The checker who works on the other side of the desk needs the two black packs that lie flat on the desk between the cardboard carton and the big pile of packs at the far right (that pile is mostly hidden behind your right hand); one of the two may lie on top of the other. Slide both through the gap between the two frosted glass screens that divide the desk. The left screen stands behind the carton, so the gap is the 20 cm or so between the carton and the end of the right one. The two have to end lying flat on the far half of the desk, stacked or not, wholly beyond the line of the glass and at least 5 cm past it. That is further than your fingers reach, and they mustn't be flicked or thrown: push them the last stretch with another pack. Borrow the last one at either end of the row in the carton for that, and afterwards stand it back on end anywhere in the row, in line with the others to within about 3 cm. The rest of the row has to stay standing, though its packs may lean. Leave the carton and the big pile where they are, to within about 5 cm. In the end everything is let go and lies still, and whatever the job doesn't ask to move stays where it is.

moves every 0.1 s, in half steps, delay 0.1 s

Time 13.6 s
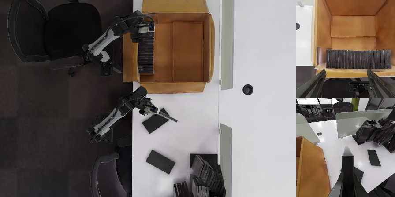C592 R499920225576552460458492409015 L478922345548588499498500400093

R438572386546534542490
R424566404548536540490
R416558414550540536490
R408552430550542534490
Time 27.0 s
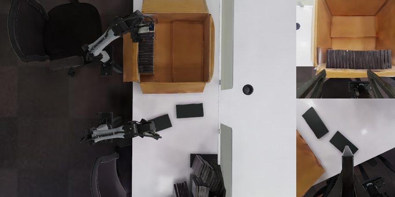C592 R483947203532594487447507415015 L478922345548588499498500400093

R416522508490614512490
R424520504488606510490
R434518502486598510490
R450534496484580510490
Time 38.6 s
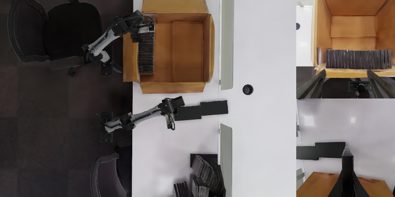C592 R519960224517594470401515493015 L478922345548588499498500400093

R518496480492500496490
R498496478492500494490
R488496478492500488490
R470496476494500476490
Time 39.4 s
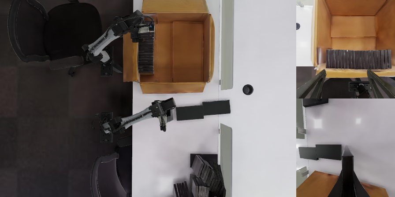C592 R511962220532589469405531491015 L478922345548588499498500400093

R460526492506504424490
R472540494506504424490
R480550496506504424490
R490554498506506432490
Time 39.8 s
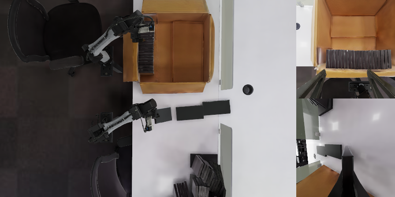C592 R499966219558576471419558492015 L478922345548588499498500400093

R494554498506504442490
R498544498504504458490
R496534498502502470490
R500520498500500484490
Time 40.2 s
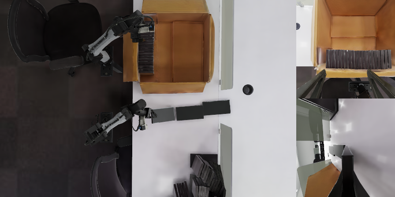C592 R496975219580553471444583496015 L478922345548588499498500400093

R500514496500498492490
R502508498
R500508498
R500506498
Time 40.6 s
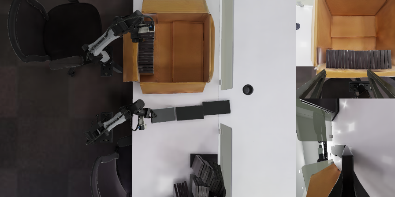C592 R496977219582549471448585497015 L478922345548588499498500400093

R500506498
R500506498
R500506500
R500504500
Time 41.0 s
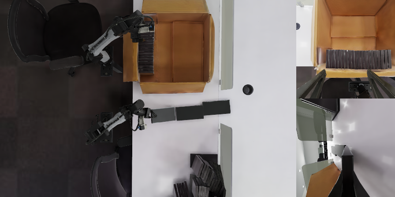C592 R496977219583548472449586496015 L478922345548588499498500400093

R500504502
R498504500
R498504500
R498504500
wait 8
R510502500
R522502502498500504490
R538504506498502502490
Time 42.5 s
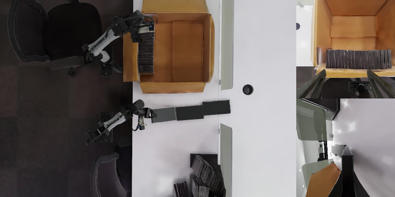C592 R496977219583548472449586496015 L478922345548588499498500400093

R548504510
R558506512500502498490
R564508512
R570508512500500498490
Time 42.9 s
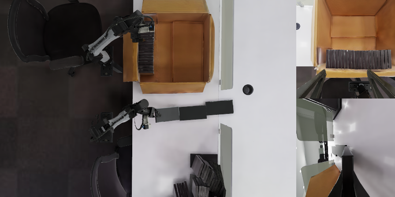C592 R504977220583547470450586496015 L478922345548588499498500400093

R574508514500498498490
R574508512500498498490
R574510512500498498490
R574510512500496498490
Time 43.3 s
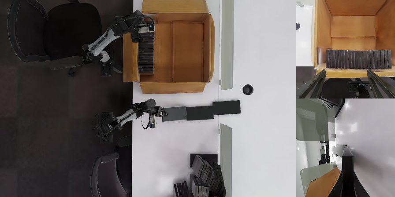C592 R516978221584545469452588497015 L478922345548588499498500400093

R574510510500496496490
R574512510
R576512510500498498490
R578512510500498498490
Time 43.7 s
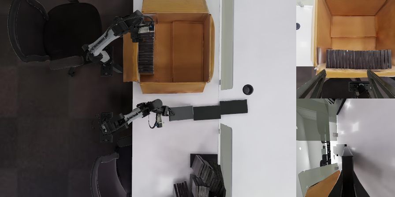C592 R527979222585543470454589497015 L478922345548588499498500400093

R580514510500498498490
R584514510500498496490
R588514510
R592514508500498496490
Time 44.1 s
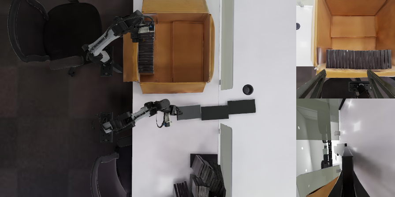C592 R540980223586540470457590498015 L478922345548588499498500400093

R592514508500498496490
R592516506500498496490
R594516508500498496490
R594516508498498496490
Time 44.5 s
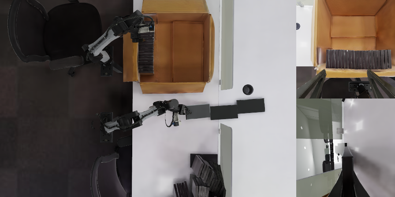C592 R555981224588537471460592498015 L478922345548588499498500400093

R594516506
R592516506500500496490
R592518504
R592518504500500496490
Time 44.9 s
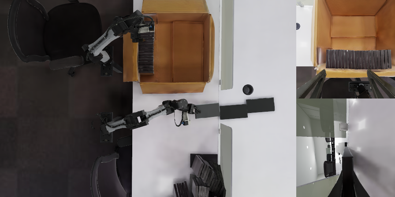C592 R571982225590534472464593497015 L478922345548588499498500400093

R590518504
R584518504500500498490
R578518502500502498490
R558518500
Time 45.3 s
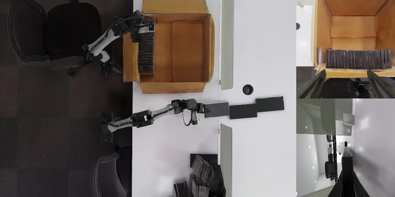C592 R586983226591531473467594498015 L478922345548588499498500400093

R544516498
R522514498
R508514496
R500516494
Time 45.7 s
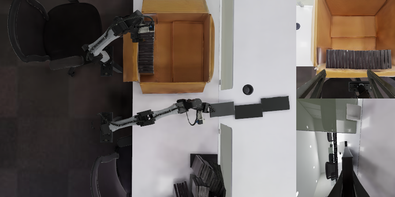C592 R594984227591530473468595498015 L478922345548588499498500400093

R498516494
R498516496
R498516496
R498516496
R498516496
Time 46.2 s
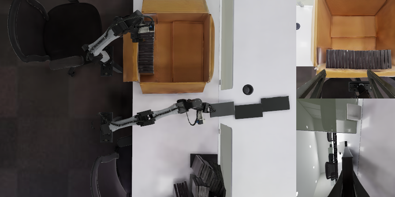C592 R594983227591530473468595497015 L478922345548588499498500400093

R498516496
R498516496
R484506496
R468498496
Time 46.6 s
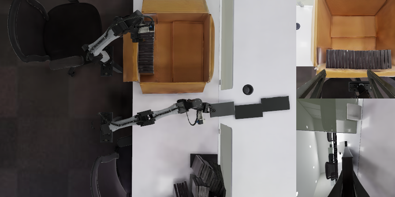C592 R594984227591530473468595498015 L478922345548588499498500400093

R438474492
R412452492498500506490
R394422496488496504490
R388398500482492498490
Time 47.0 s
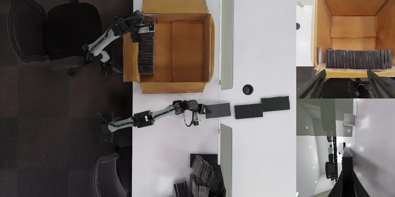C592 R585983224591532473466594498015 L478922345548588499498500400093

R390364516466482494490
R394332528452472488490
R400304536442464482490
R406278538438458476490
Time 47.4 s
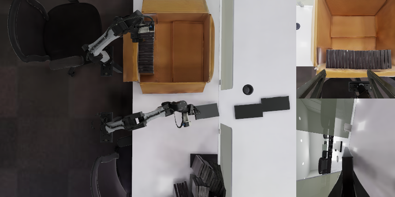C592 R565977224589537475458588479015 L478922345548588499498500400093

R410254540440456468490
R410240540442454464490
R406240540444454462490
R400252538442454466490
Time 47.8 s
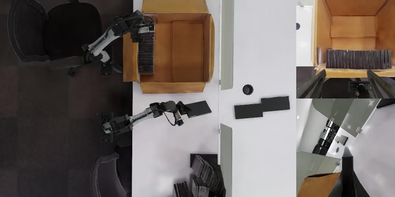C592 R550957228593533485465575444015 L478922345548588499498500400093

R392268538440454470490
R386282538440454474490
R374298550440458476490
R364310560440460480490
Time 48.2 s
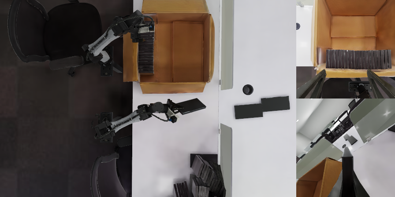C592 R535932234596527499484555418015 L478922345548588499498500400093

R358332580444468484490
R356340588450476484490
R358360590458490484490
R360382586466502486490
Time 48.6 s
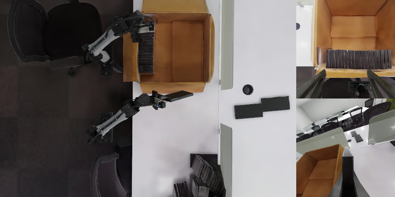C592 R514917252594531513504526404015 L478922345548588499498500400093

R368402580474514488490
R378418580478520490490
R398436564484524492490
R410444548490526492490
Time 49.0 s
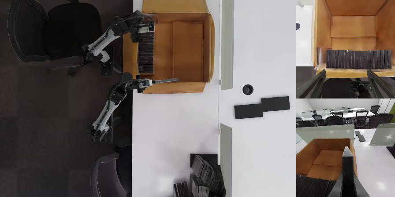C592 R495909273593534513511506401015 L478922345548588499498500400093

R434442516498526490490
R450438498506524486490
R470438476512520486490
R484436468518518484490
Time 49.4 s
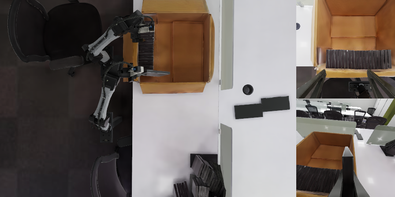C592 R482910286592538502506491401015 L478922345548588499498500400093

R494436468522514484490
R496434476524510484490
R496434482526508484490
R496434484526508482490
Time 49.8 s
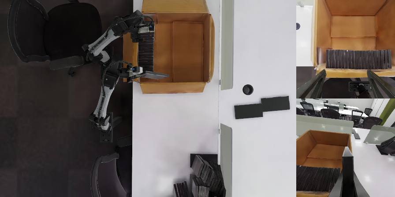C592 R481910284592538498503488401015 L478922345548588499498500400093

R496438486524506484490
R496448488522504488490
R496456488518502492490
R498470492512502494490
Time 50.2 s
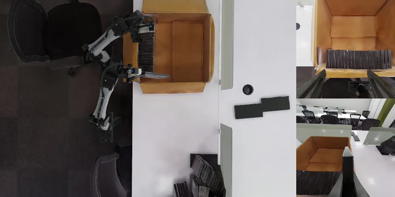C592 R481905283594533498500495400015 L478922345548588499498500400093

R498488498
R500506504
R500512506
R500514506
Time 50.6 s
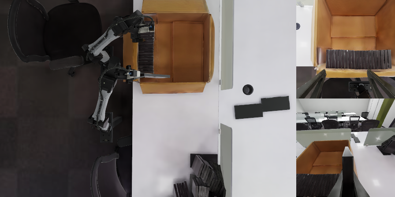C592 R481900281595530499498501400015 L478922345548588499498500400093

R500512504
R500512504
R500512504
R500512504
R500512504
R500512504
R500512504
R500510504
R500510504
R502508504
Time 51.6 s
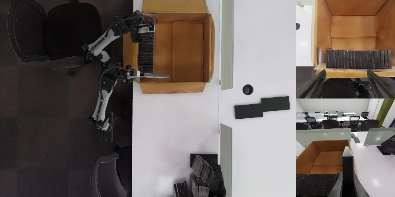C592 R481901281595530499498500400015 L478922345548588499498500400093

R500508504
R500506504
hold
hold
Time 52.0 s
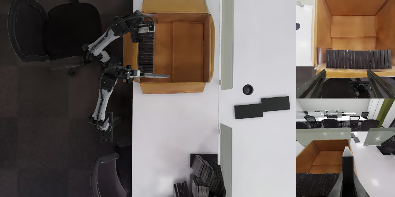C592 R481902282595531498499499400015 L478922345548588499498500400093

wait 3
R502510500500500506490
R504522500500500512490
R506546500502500526490
R510560496504500536490
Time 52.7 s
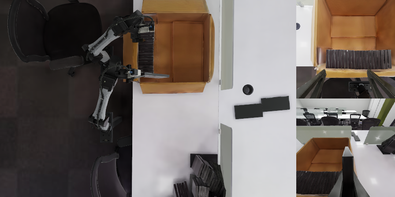C592 R481904282594533499499498400015 L478922345548588499498500400093

R512584494506502550490
R514604488506502562490
R512620490506502570490
R506630494506502576490
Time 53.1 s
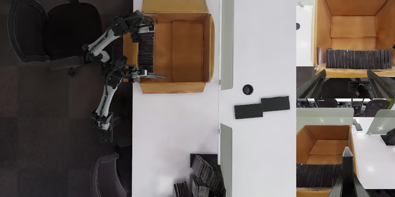C592 R483919283583556498500497400015 L478922345548588499498500400093

R498628498506500576490
R492624502508500574490
R484610502508500566490
R480596502508500558490
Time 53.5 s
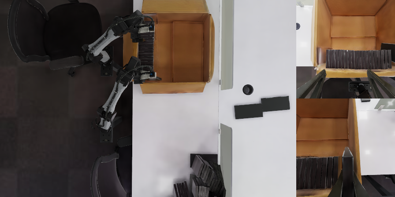C592 R485940281557582496499497400015 L478922345548588499498500400093

R478578502508500542490
R480568502506500532490
R488550504504500520490
R498532508508500508490
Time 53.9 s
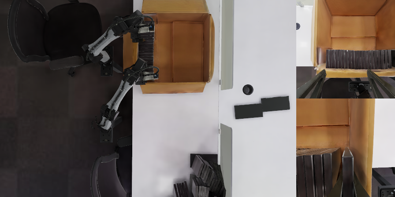C592 R482953281538592496499497400015 L478922345548588499498500400093

R504522506506500504490
R504516504
R502504502
R502506500
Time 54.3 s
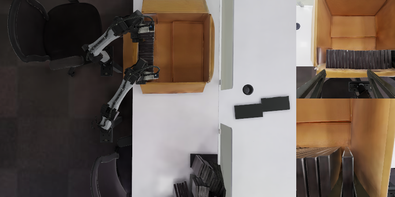C592 R481958282535593497499498400015 L478922345548588499498500400093

R502504498
hold
hold
hold
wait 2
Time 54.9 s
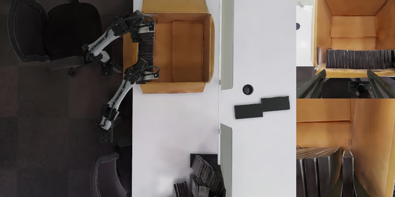C592 R482959282535594498499498400015 L478922345548588499498500400093

hold
hold
hold
hold
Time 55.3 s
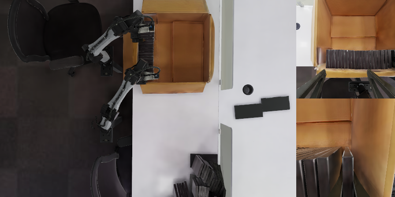C592 R482959282535594499498499400015 L478922345548588499498500400093

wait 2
R500500500500500500514
R500500500500500500509
R500500500500500500507
R500496500
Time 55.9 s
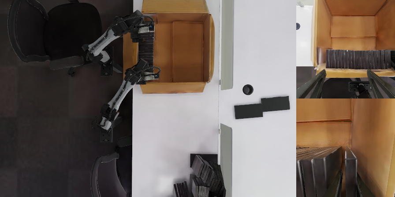C592 R482959282534594499498500400025 L478922345548588499498500400093

R502494500
R502494500
R502494500
R502478500
R502460500500500496500
R502440498
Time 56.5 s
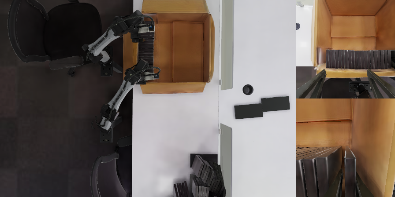C592 R482958282534594500498501400024 L478922345548588499498500400093

R500438494496500496500
R496428484492502486500
R490424476488502478500
R488416446486502468500
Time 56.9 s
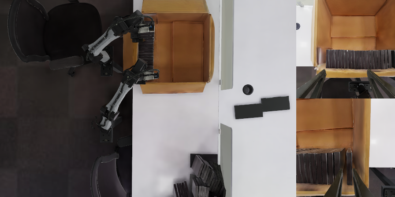C592 R483944283540592504498505400024 L478922345548588499498500400093

R486398422488502460500
R498412370492504468500
R510428334496504476500
R520458318498502488500
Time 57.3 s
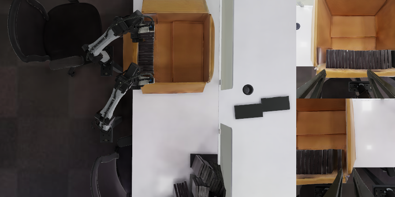C592 R480934274550586501500501400024 L478922345548588499498500400093

R532476322498500494500
R528488340500494498500
R520496350502488504500
R518496354502486506500
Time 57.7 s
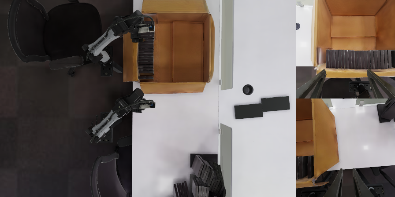C592 R483928237553585495492499400024 L478922345548588499498500400093

R516494356502482506500
R514496376502480504500
R512500394502476504500
R512502432502476504500
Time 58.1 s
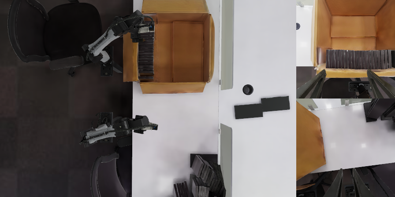C592 R485927208549587494488500401024 L478922345548588499498500400093

R512502458504476502500
R510500490504478500500
R510498506504482498500
R510498512504486498500
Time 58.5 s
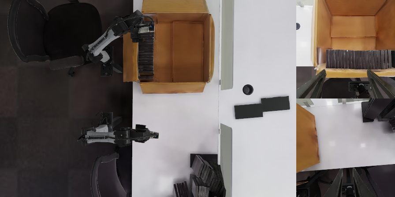C592 R485927198548588496493499400024 L478922345548588499498500400093

R510498512504492498500
R510498508504494498500
R510498508
R510498506
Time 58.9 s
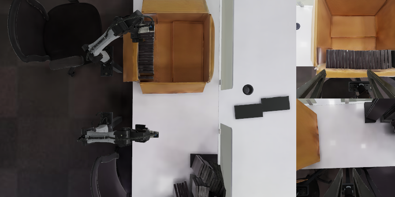C592 R485927199547588499497500400024 L478922345548588499498500400093

R510498504
R508496502
R506496500
R504496500
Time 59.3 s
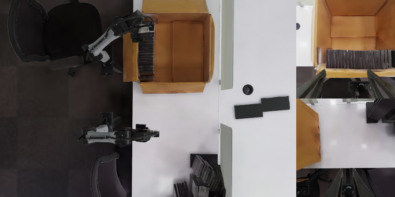C592 R486927200548588500499501400024 L478922345548588499498500400093

hold
hold
hold
hold
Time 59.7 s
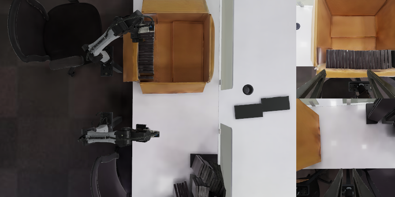C592 R486927200548588501499501400024 L478922345548588499498500400093

hold
hold
hold
hold
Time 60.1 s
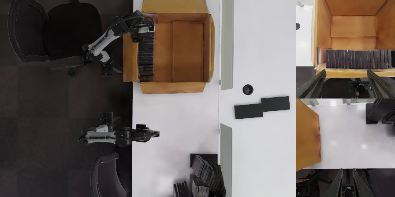C592 R486927200548588501499501400024 L478922345548588499498500400093

hold
hold
hold
hold
